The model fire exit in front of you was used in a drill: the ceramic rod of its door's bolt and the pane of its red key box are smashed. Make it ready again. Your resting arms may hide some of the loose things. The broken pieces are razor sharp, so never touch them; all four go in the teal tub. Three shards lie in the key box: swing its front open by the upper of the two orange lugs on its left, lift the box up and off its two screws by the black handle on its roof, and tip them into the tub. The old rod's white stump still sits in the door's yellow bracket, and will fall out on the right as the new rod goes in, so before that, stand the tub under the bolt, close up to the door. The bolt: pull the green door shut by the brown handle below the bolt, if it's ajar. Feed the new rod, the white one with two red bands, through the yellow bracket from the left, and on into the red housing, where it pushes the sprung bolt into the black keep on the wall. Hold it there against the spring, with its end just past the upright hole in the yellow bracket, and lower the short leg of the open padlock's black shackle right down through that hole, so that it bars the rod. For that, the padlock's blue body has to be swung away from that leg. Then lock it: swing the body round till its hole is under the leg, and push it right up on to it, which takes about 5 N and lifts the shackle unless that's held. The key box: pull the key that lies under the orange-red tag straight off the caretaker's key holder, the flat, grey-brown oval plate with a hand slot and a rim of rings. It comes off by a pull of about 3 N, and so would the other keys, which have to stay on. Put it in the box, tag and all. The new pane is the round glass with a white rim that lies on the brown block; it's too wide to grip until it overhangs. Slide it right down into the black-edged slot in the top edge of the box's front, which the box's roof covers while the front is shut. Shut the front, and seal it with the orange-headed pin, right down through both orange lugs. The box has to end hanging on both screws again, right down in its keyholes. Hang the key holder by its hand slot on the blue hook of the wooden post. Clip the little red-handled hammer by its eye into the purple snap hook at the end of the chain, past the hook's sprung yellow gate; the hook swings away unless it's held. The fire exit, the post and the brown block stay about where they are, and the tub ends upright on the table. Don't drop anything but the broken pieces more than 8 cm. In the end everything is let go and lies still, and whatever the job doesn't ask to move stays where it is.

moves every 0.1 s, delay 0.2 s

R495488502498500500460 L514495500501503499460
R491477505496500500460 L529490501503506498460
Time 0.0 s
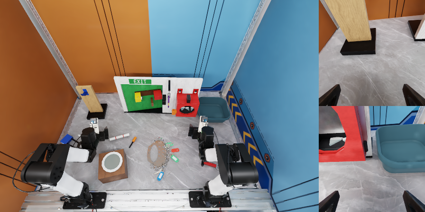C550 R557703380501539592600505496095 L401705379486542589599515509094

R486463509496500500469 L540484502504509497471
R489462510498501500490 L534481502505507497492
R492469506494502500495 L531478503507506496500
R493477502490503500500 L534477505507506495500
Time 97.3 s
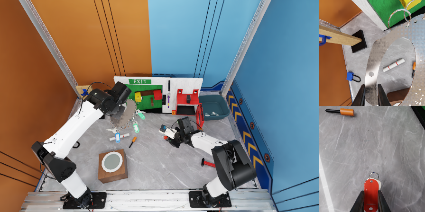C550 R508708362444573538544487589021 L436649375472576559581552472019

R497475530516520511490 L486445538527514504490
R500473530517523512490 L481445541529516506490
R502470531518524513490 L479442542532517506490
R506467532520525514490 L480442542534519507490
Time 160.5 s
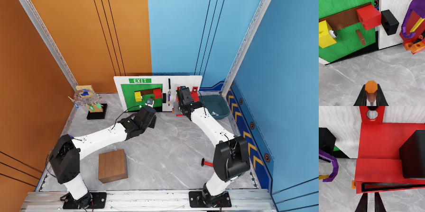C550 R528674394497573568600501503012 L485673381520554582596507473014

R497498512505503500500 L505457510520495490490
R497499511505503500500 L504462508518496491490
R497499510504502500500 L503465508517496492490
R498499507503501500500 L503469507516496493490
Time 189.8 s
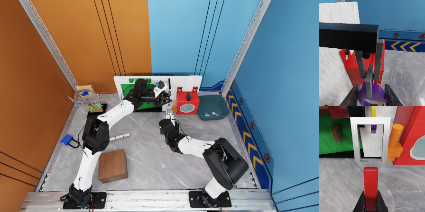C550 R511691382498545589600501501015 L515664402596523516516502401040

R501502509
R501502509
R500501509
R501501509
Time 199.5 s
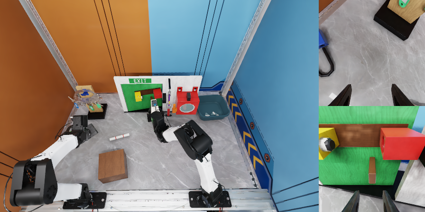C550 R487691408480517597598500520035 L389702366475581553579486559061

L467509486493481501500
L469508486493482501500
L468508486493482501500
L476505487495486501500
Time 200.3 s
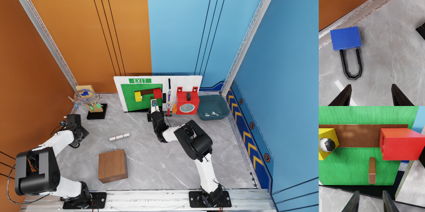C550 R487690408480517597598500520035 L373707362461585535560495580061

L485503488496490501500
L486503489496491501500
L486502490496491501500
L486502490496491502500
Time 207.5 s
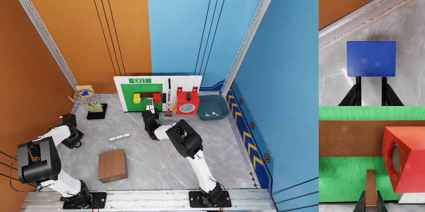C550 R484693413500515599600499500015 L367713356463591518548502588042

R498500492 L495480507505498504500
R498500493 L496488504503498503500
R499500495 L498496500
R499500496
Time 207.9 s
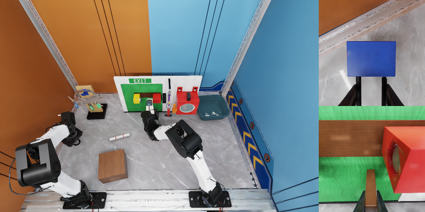C550 R483693412501515599600500499014 L366707358459589522546499589042

R499500496
R499500496
R500500496
R499500496
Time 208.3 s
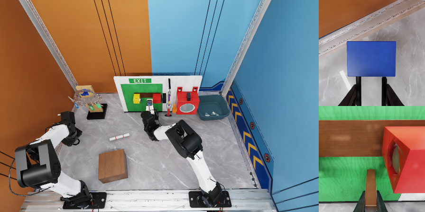C550 R483693412501515599600500499014 L366707358459589521545500589042

R499500496
R499500496
R499500496
R500500496
R499500496
R499500496499500500531 L506499501500509500500
R499500496499500500531 L513497502500517500500
R500498498499500500520 L518495502500524500500
R505492504 L522495502500528500500
R507488495 L523495503500530500500
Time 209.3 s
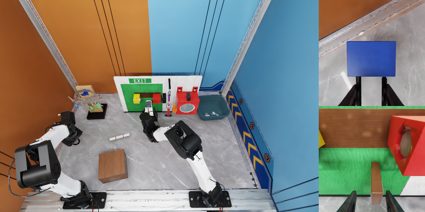C550 R481696409499518598600499501045 L368706358461589524554501584042

R506488483 L523497503499531499500
R503490469500501502500 L523498503499530499500
R498490461500499504500 L522498503500528499500
R493491463499498504500 L520499503500525499500
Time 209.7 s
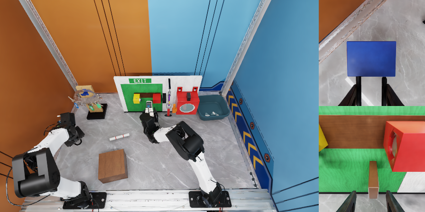C550 R483693403500519598600500500045 L373704359469589533575502566042

R490494471495495508500 L521498503500526499500
R489498480491492511500 L522497503501528499500
R488503486487489514500 L525497502501530499500
R485508488485486515500 L526497501500532499500
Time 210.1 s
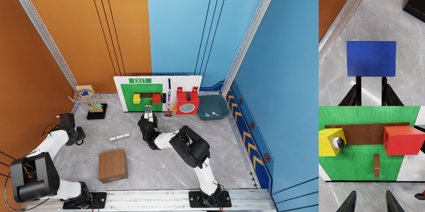C550 R481688394495521598600507504045 L377702359476589538587502550042

R482511489483484516500 L527497502500532499500
R481514488482483515500 L528497501499533498500
R480514487482483515500 L529496501500533498500
R479512486482482516500 L529494501501533498500
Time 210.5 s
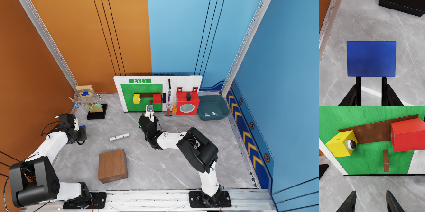C550 R477687390479531593596524514045 L383701360486590542597503525042

R478511485483482516500 L529490503502533498500
R478510485483482516500 L529488504502534498500
R478509485483482517500 L529487505503534498500
R477507484483481517500 L529487505503534497500
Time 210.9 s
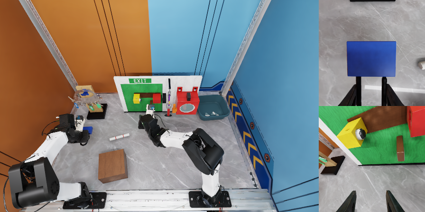C550 R471688386458540581587544523045 L389700359500591542600503494042

R478505484483481517500 L529490503502534497500
R477503483484481518500 L530491503501533497500
R477500483484481518500 L530493502501534496500
R476498482485481518500 L531494501500534496500
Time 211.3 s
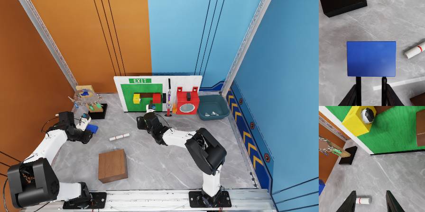C550 R467689382443544569576559526045 L394697360509590542595504470042

R476498483485481518500 L531494500500533495500
R476497483485481519500 L531493500500533495500
R476497484485481519500 L532493499500533495500
R475497485486481520500 L531493498500533494500
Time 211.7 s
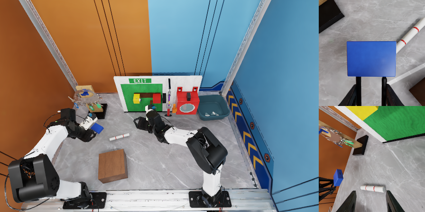C550 R463689378427543553562575524045 L400696361520591536583504444042

R474498486487481520500 L532494497499533494500
R474500487487480520500 L531494496499533494500
R474498487487480520500 L532494495499533493500
R475495488488481521500 L532493494498533493500
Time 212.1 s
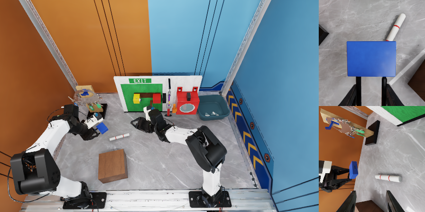C550 R457689372413536533543589517045 L407694362529592527561504421042

R475491488489481521500 L532493493498532493500
R476491488489481522500 L532493493498532493500
R478491488490482520500 L530494491497529492500
R482492489492483518500 L526495491497526492500
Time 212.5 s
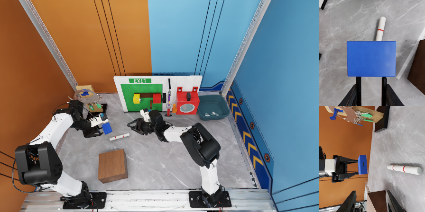C550 R452688368405525518527596508045 L413692363534592518538504408042

R485493490494485515500 L523496490496522492500
R488493493497488513500 L520497490496517492500
R491495496500491509500 L520497490496515492500
R494498498502493506500 L521497491496515491500
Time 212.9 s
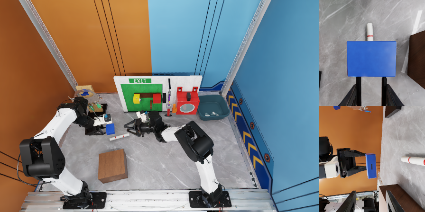C550 R448687366401513505513599499045 L417691363536593510518504402042

R495501500503495504500 L521496491496516491500
R496503501503496503500 L522496492495516491500
R496506501503496502500 L519497491495512491500
R497507502503496501500 L516498490495508491500
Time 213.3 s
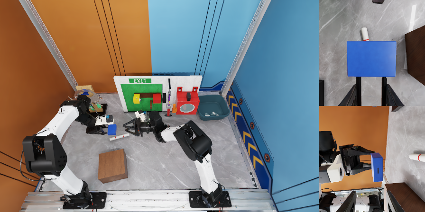C550 R448685365400508502508600498045 L420690364537593505504504400042

R497507501502497501500 L513499489495505491500
R499505500 L512498490495503491500
L512498491495503491500
L512498492496502491500
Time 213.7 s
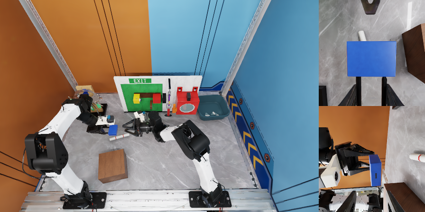C550 R447687365400508499508600499045 L420690363537593503500503400042

R501499502 L511498494496502492500
R501500502 L509498496497501494500
R501500502 L507499497498500495500
L504499499
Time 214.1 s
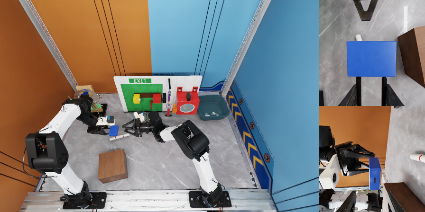C550 R447686365400507499507600501045 L423689362543590499498500400042

hold
hold
hold
hold
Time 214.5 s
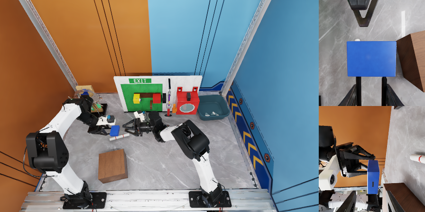C550 R447686365400507499507600501045 L424689362545589499498500400042

hold
R490503503500501500500
R482505505499502500500
R481506505
R481506501498502500500
R482505498497502499500
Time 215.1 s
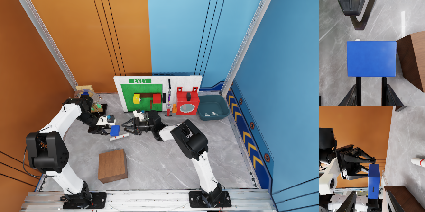C550 R444686367400506500506600502045 L424689362545589499498500400042

R483504499497502500500
R487503500497502499500
R489505500497502499500
R490505500496502499500
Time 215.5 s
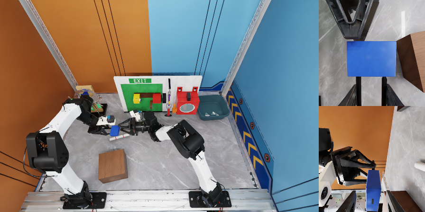C550 R439687367400505500505600503045 L424689362545589499498500400042

R489505499496501499500
R488506498496501499500
R489506498496501498500
R491506498496501498500
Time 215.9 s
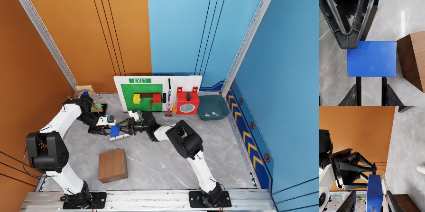C550 R437687367400505501505600503045 L424689361545589499498499400042

R494506499496501498500
R496506499496501498500
R497507498496501498500
R497506498496501498500
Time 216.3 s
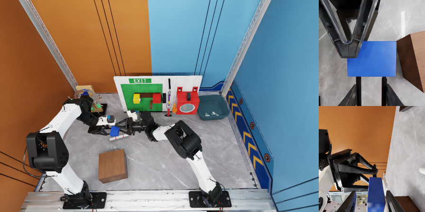C550 R436687367400505501505600503045 L424689361545589499498500400042

R497506498496501499500
R497505498497501499500
R498504498
R499502499
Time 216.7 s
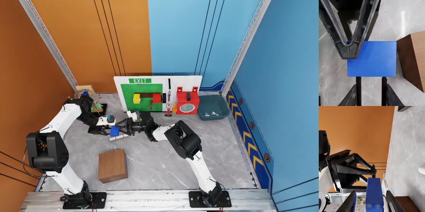C550 R435688367400506501506600501045 L424689362545589499498500400042

hold
hold
hold
R501501499500500500495
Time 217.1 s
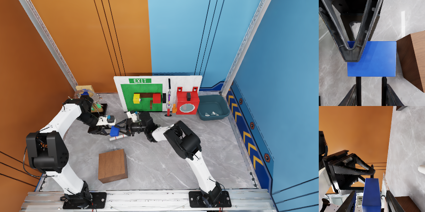C550 R435688367400506502506600500045 L424689362545589499498500400042

R501502498500500500495
R501502498500500500492
R501502498500500500492
R501502498500500500492
R501502498500500500492
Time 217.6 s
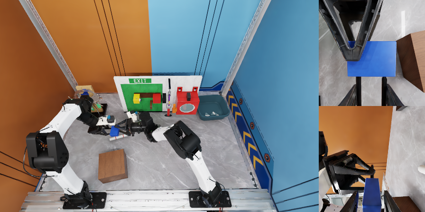C550 R435688367400506502506600500035 L424689362545589499498500400042

R501502498500500500492
R501502498500499500492
R500500499510499500492
R500500499520498499492
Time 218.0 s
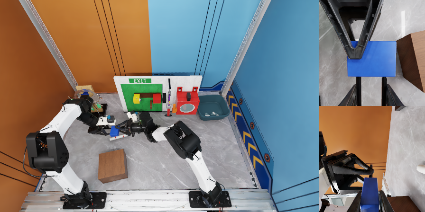C550 R435688367400506502506600500023 L424689361544590499498499400042

R500500499539497499492
R500501499554496498495
R500501499568495498495
R500501499576495498506
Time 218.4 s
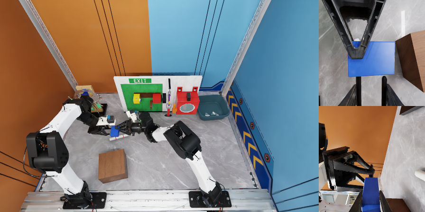C550 R435688367400506502506596526022 L424689361544590499498499400042

R500501499581495498500
R500501500583495497500
R500501500585495497500
R500502500585495497500
